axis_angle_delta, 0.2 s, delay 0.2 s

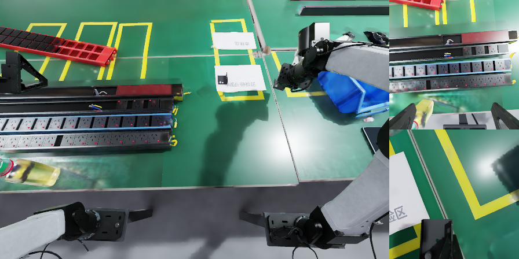R 485 -330 76, 42 -14 -89, -34 -94 -1, 2. L 269 355 319, 47 1 -88, -1 -100 -2, 95. Camera 59 1 563, 42 2 -91, 3 -100 -1

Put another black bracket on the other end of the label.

right position: 6.0 4.4 -1.0; rotation: -0.02 -0.17 0.99 16.2; gripper: 0.0
left position: 0.0 0.0 0.0
